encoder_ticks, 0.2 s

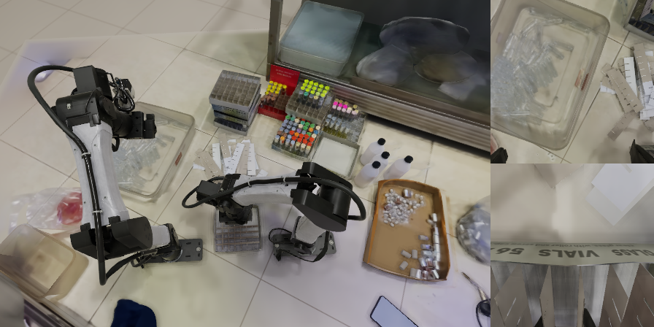R joints 68 87 48 -53 1 68, 86 -2 37, -1 -2 -100, 1 -100 2, 22. L joints 13 76 98 -84 7 12, 272 257 309, 46 -1 -89, -2 -100 1, 92. Camera -164 -35 892, 47 0 -88, -5 -100 -2
2820,3038,2594,1450,2054,2821,22,2190,2918,3158,1087,2126,2187,92

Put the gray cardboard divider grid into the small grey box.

2820,3047,2584,1470,2054,2820,18,2190,2918,3158,1087,2126,2187,92
